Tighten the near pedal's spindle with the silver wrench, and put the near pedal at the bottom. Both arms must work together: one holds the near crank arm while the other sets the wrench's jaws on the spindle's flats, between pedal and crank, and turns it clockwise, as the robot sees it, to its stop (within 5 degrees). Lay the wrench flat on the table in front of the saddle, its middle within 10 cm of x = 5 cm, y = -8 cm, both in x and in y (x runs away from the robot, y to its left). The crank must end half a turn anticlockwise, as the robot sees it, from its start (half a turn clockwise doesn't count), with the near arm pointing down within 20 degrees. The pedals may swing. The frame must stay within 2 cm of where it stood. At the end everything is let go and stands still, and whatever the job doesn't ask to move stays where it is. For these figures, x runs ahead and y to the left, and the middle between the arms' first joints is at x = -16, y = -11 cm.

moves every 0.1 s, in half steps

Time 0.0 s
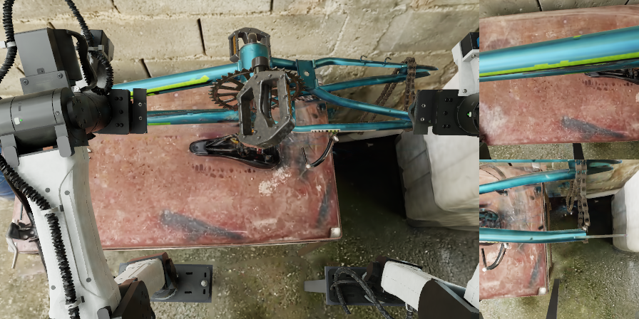C572 R582650320499589546600501499094 L445648322501587549600501497094

R490496515507496504460 L488518487502490499460
R480494531515492508460 L475538472502482499460
R458486558530484518464 L452570449508462498460
R440478580543476525484 L434578436516448499475
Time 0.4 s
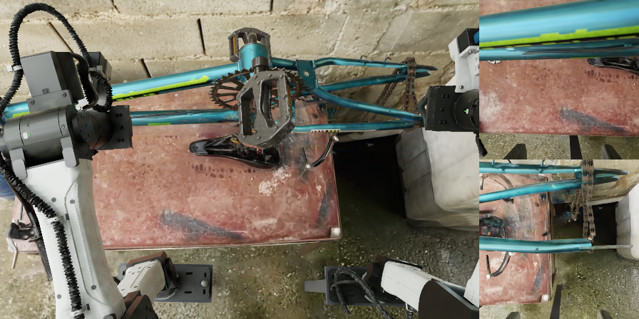C572 R580651324495586551600505502044 L442659315498589545600499507040

R425462586552470531492 L421590443523438500484
R416444586561466532500 L414592462528436502500
R411430575564464534500 L409600488530436502500
R409420568566460533500 L406604506530436504500
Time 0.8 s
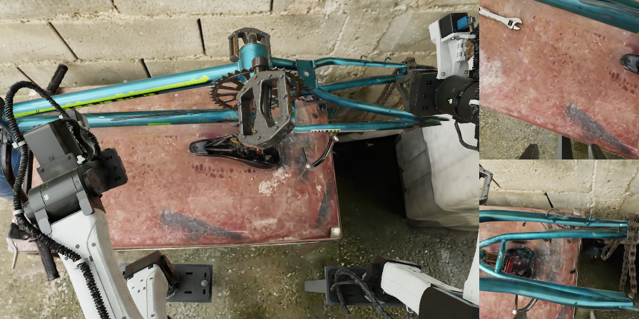C572 R570649335476572565597517518040 L430681305485588545592496539031

R407414554565458531500 L403600524533438505500
R406412543565454529500 L399598533536438509500
R404410527563452530500 L393594539536438510500
R404406515562450528500 L390596544536438510500
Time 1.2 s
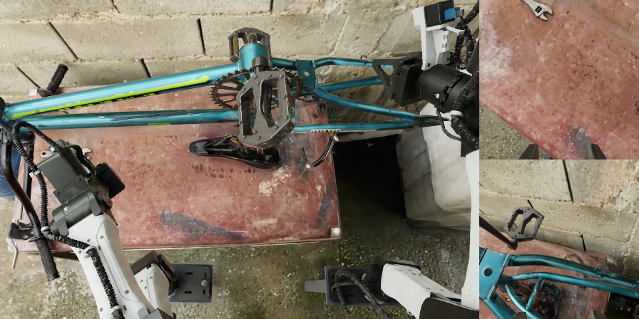C572 R558643342454550573589523540040 L419704304473586544577492564031

R406406498562446526500 L387596547539438512500
R408406485561444524500 L385594547541436513500
R412410467560442520500 L380582555547434518500
R412414454559442518500 L378574562550432521500
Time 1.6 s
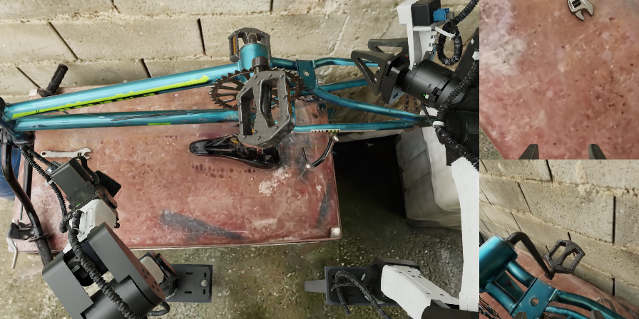C572 R548637343435530570576521561040 L409726306464585539558487581031

R416422439558440515500 L379564572553430524500
R420428429558438513500 L381554578553428526500
R433438426553444510500 L390532581553434526500
R441446425548448507500 L396510588552440529500
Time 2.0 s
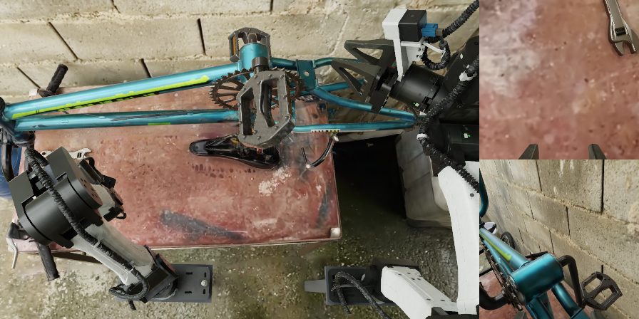C572 R536631336416509554554509583040 L396747312449579533527478594031

R456456433541458505500 L414490579547452526500
R467462441534466503500 L437490557537462521500
R477470455523476502500 L459488532525474514500
R484476465516484499500 L474486520517482510500
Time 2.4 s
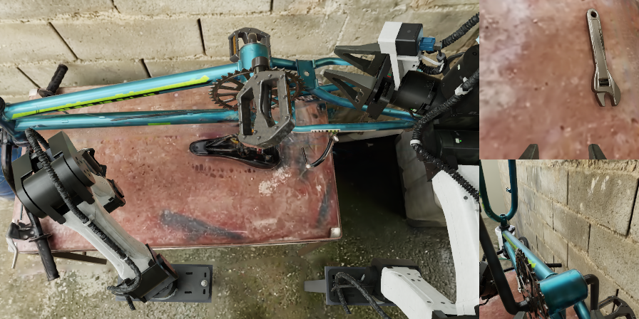C572 R532628331410502543543499590040 L388749319438571534515467593031

R488482472511490501500 L482484516511488509500
R491486476508492500500 L485486515509492508500
R493486477508494500500 L489488513506494507500
R494488479506494500500 L489490512506496507500
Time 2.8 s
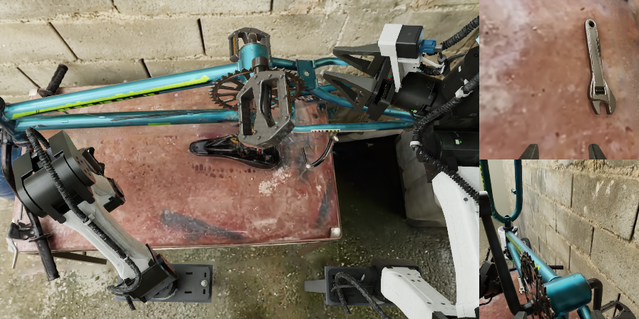C572 R532626329409501541541497591040 L387747320436568534512465593031

R493490483506494500500 L492494509504496505500
R495496491 L495498505
hold
hold
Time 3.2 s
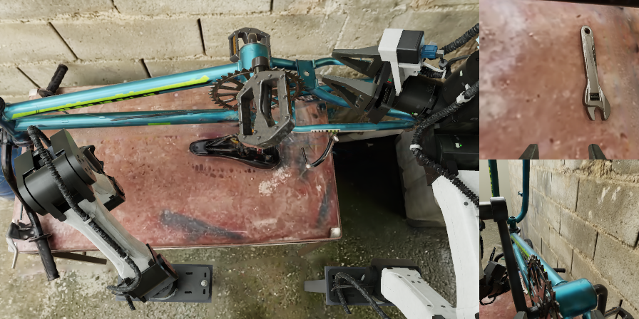C572 R531625327408499538538494592040 L386747321434567534511463592031

hold
hold
hold
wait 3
R492502500498498501500 L499524502495496504524
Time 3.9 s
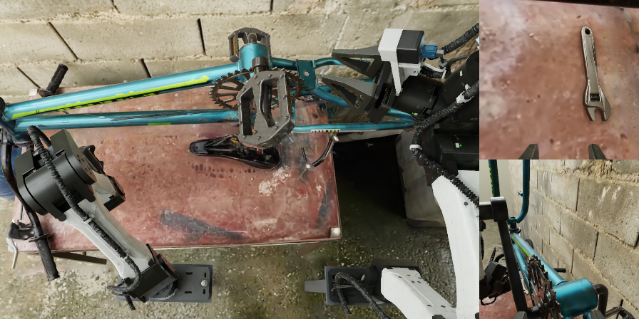C572 R531625327408499538538494592040 L386747321433566534511464593036

R480502497498496501500 L497546505491492507524
R461500494500490500500 L492564515487486512514
R446500494500486500500 L486562523486482516500
R441500496499486498500 L476554532485480521500
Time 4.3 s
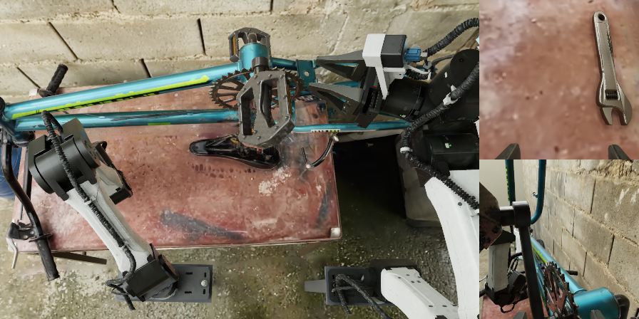C572 R525625324405499531531495595040 L386757323431567527509470595054

R440498502499488498500 L473552529483480521500
R442492508502492499500 L468548526473484516500
R443486512504496499500 L466548520461488509500
R444484514506500500500 L462540526455492504500
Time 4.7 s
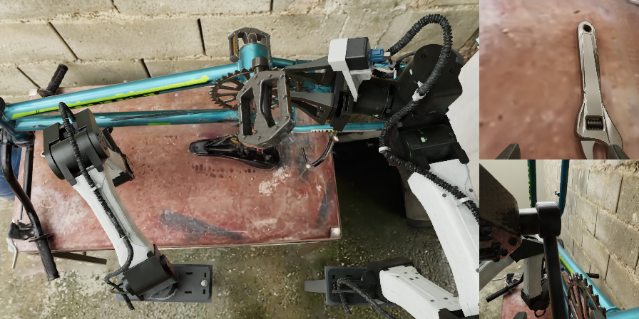C572 R513627321402501519519498598040 L379764336421559519505476597054

R442482516508502500500 L462540527450496500500
R452482520508504500500 L457542518451500495500
R463478523508506500500 L457542504452500491500
R480478524511508501500 L470538484457502489500
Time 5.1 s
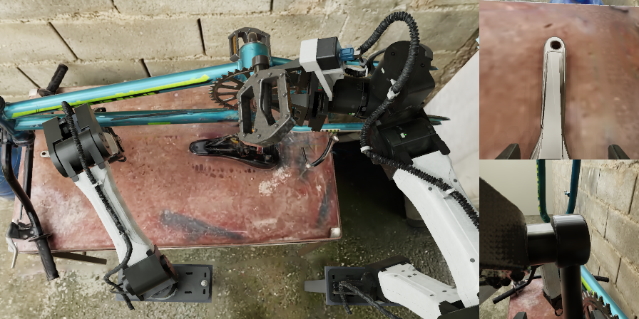C572 R505628321401501515515499599040 L372766345420559512505486599054

R500500500500500500500 L500500500500500500500
R500500500 L500500500500500500500
L501498496
L503498495
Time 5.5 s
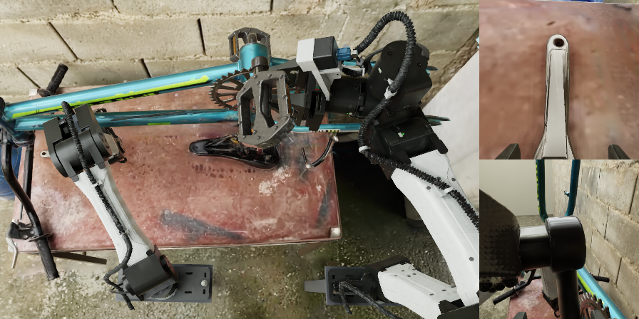C572 R504628321401501515515499599040 L372766344420559513505485599054

L504502493
L504502493
R500494506502502501500 L500502492493506498505
R496490509504504501500 L498502492491514496505
R495488512506506500500 L493502491486524494500
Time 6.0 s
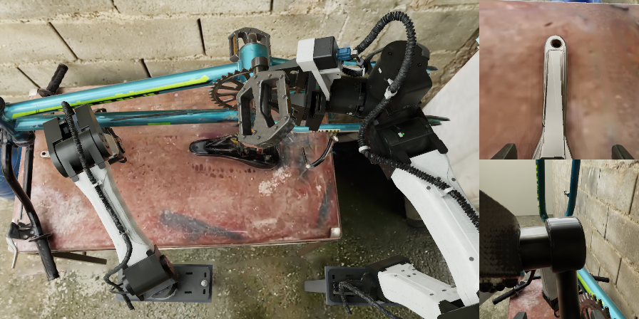C572 R504628321401501515515499599040 L372766345420559513506486599058

R494486514508508500500 L491504492481532493500
R493482519511510501500 L483504490479536491500
R492478523511512501500 L474500495481538491500
R494478523511510501500 L466502499480540489500
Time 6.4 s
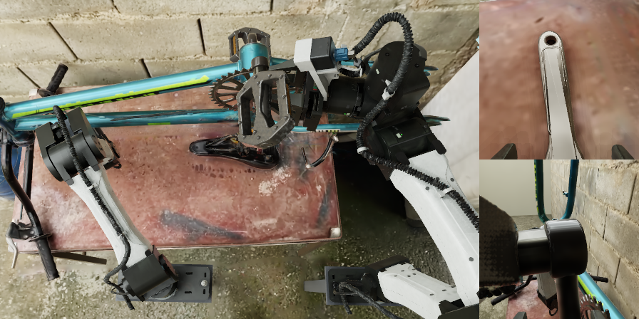C572 R504628321401501516516499599040 L370769343425563519520495598058

R495478520511508501500 L466504504482540488500
R497480520511508501500 L473500508487534491500
R499482517511506501500 L477500513490528493500
R499484517511506501500 L482504511490524493500
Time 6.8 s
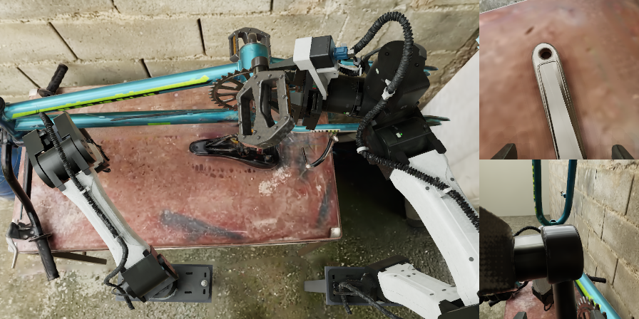C572 R503627321401501517517498599040 L366770343429567524531499595058

R498482515511506501500 L483508507490522493500
R498486513508506500500 L489512497489516491500
R498490509506504500500 L495522489489512491500
R499494504 L501528489489510491500
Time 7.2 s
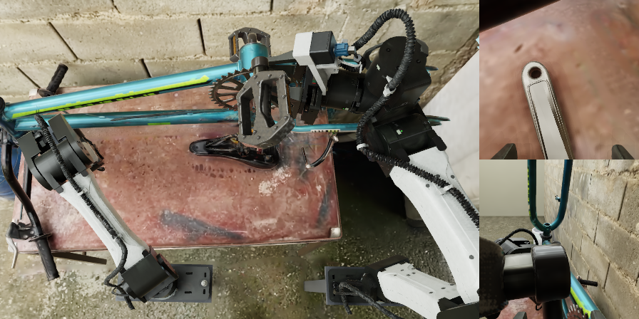C572 R503625323402500519519494598040 L363768345431567528537499593058

L503530489491508492500
L504534486491506492500
L504532486491506492500
L503526489492506494500
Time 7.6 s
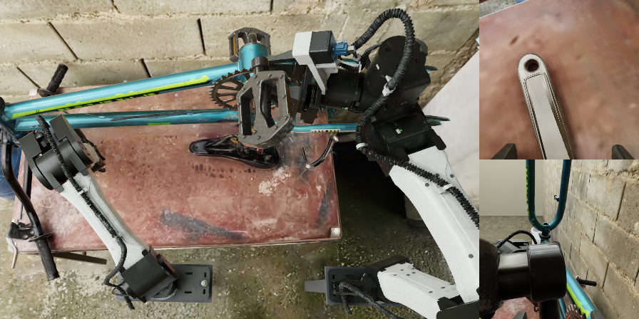C572 R503625324402500520520494598040 L363771345432568527538501593058

L502518491494506493500
L502514491494506493500
L502514491494506493500
L502514491494506493500
L500514492494504493500
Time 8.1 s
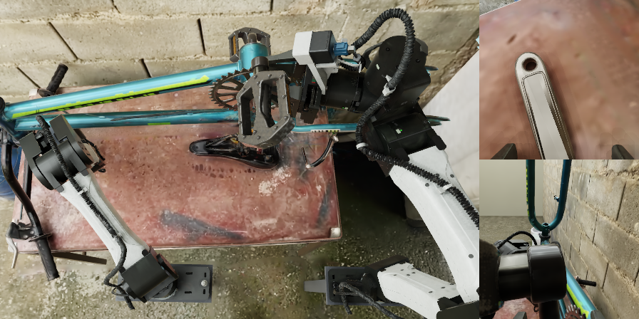C572 R503625324402500520520494598040 L363772345432568528539501592058

L501514489494504493500
L501512489496502495500
L504510493
L505506495
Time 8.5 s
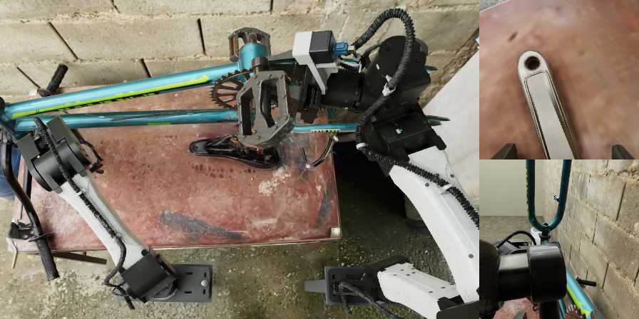C572 R503625324402500520520494598040 L363772344434570528540501592058

L505506496
L505506496
L505506496
L505504496
L503504497
L503504497
L503504497
L503504497
L503504497
L503504495
L504502493
L504502493498500499495
L504502493498500499495
L504502493498500499494
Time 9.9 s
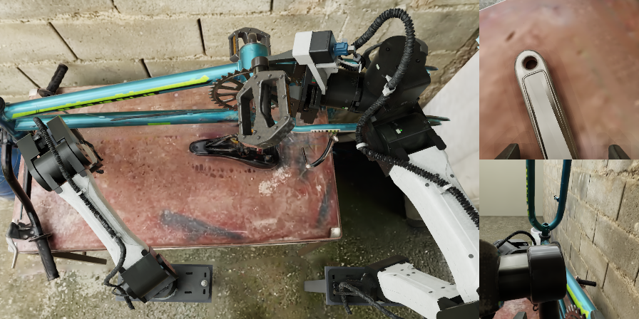C572 R503625324402500520520494598040 L363772345434570528540501592055

L504502491498500499494
L504502491498500501494
L502502491496498501494
L502502491496498499494
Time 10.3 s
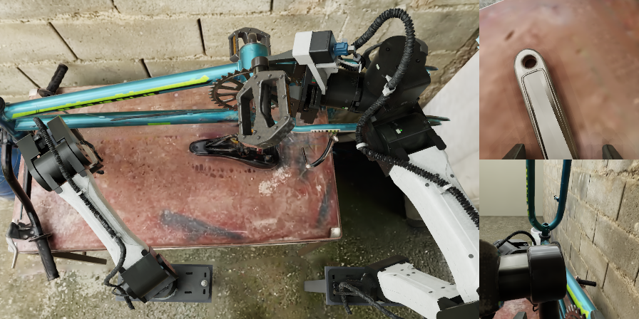C572 R503625324402500520520494598040 L363772345434570529541500591047

L500502492496498499494
L500502494496498499494
L500502494498498499494
L500500494498498501494
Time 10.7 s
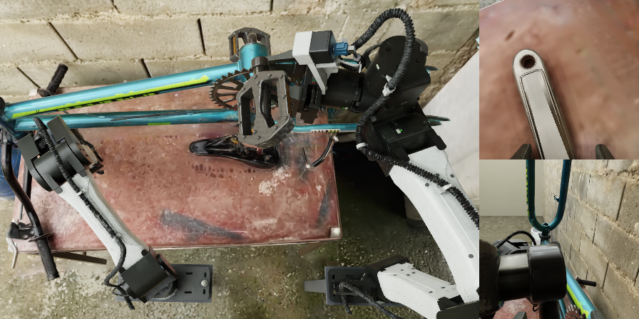C572 R503625324402500520520494598040 L363772345434569529541500591038

L500500494498498501494
L500500494498498499494
L500502494498498499494
L501500496498500499494
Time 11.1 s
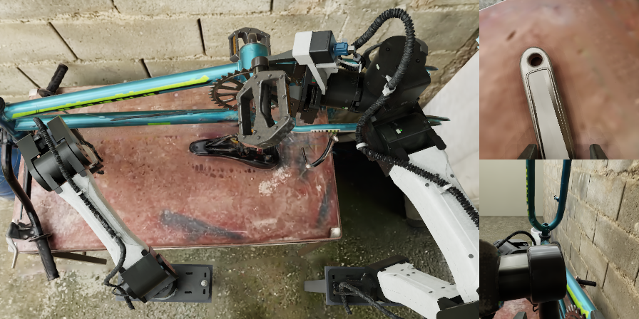C572 R503625324402500520520494598040 L363772344434569529540501592032

L501500496498500499494
L501500496498500499494
L501502496498500499494
L501502496498500499494
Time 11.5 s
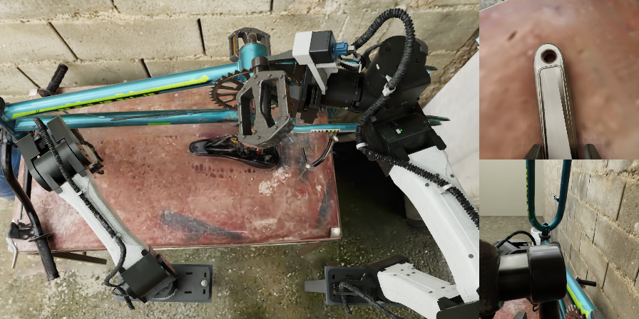C572 R503625324402500520520494598040 L363772344434569528540501592025

L501502498498500499494
L501502498498500499494
L501502498498500499494
L501502498498500499494
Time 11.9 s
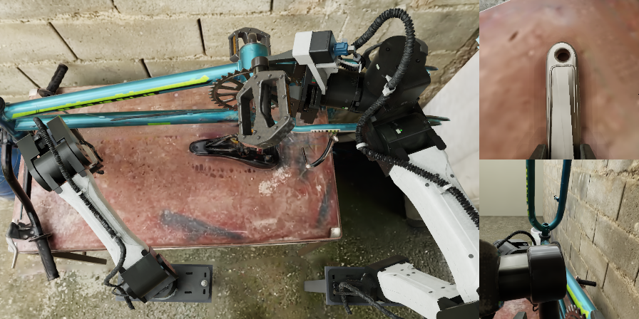C572 R503625324402500520520494598040 L363772344434569528540501592021

L501502498498500499494
L501502498498500499495
L501502498499500498495
L504490499502502501507
L507478502505502505500
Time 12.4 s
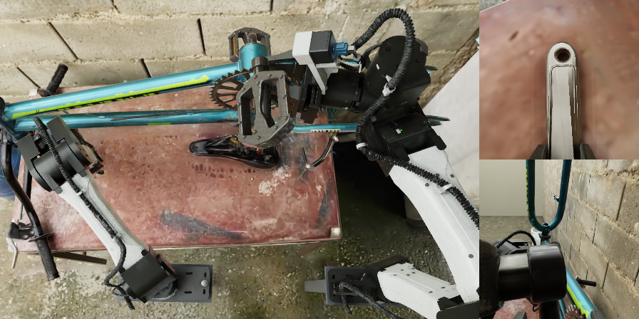C572 R503625324402500520520494598040 L363772344434570528540501592021

L524472491505506505500
L535468486508508506500
L552466479510510507500
L563466480515514508500
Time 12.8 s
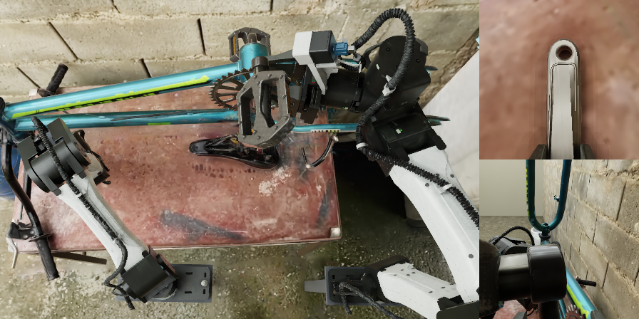C572 R503625324402500520520494598040 L371772334436572526541504591021

L576468476515516510500
L588468479517520510500
L591470478517520510500
L591472478519520509500
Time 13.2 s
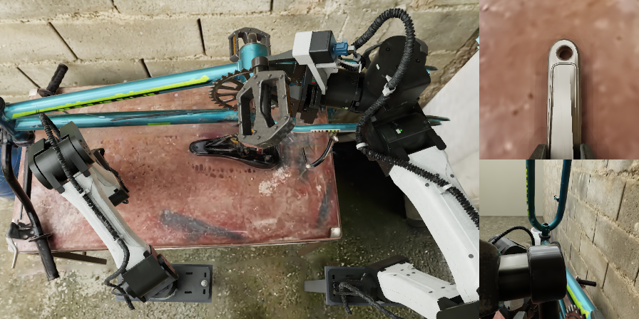C572 R503625324402500520520494598040 L384772324437572529546505589021

L587474477517520508500
L583480478517518508500
L568484489519516507500
L559486494519514507500
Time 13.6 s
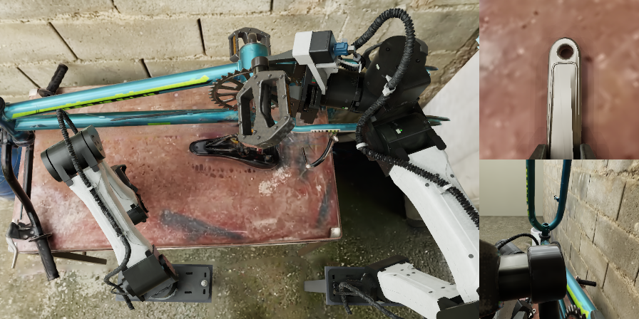C572 R503625324402500520520494598040 L400772314440573533553506585021

L544490500516512504500
L533492505514508504500
L518492513513506502500
L513492517513506502500
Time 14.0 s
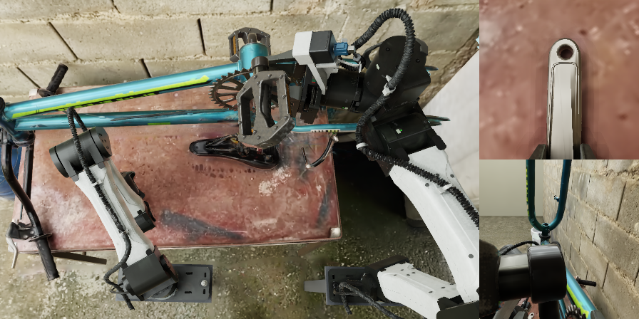C572 R503625324402500520520494598040 L404772311440572535555505583021

L509494518513504501526
L509494518513504501526
L509494523513504501515
L510494526513506501500
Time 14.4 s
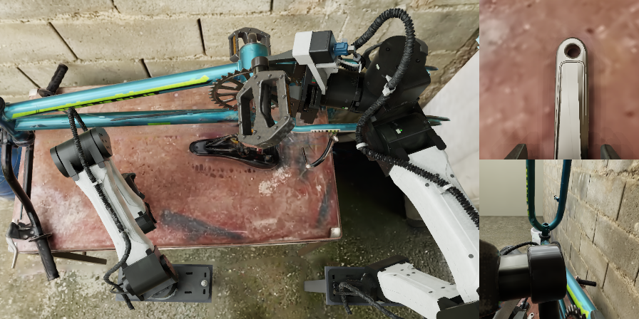C572 R503625324402500520520494598040 L404772310439571535554506584045

L510494526512506499500
L508494527512506499500
L515498510495506481500
L521500494477504465500
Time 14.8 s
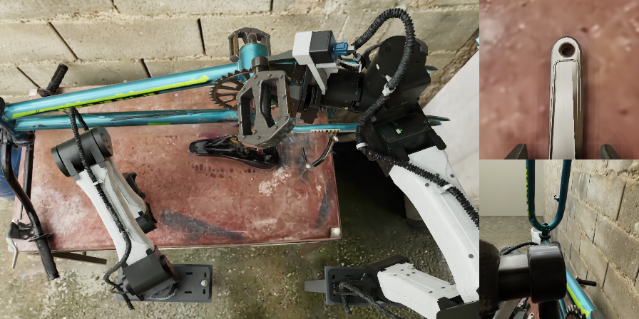C572 R503625324402500520520494598040 L404772311439571535555506583045

L523500487461502444500
L523502477452500433500
L509502474448494427500
L502498485448494427500
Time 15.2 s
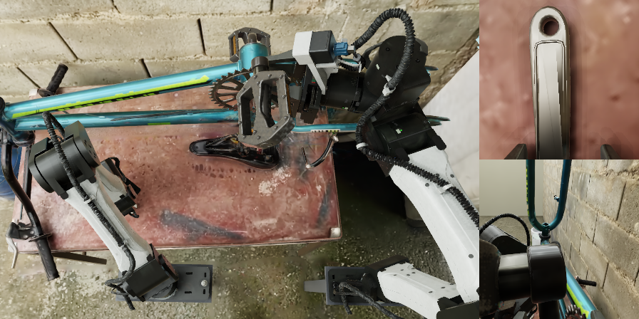C572 R503625324402500520520494598040 L407773311464591521558504581045

L498496492454496432500
L494494500458500439500
L500500500500500500500
L500500500500500500500
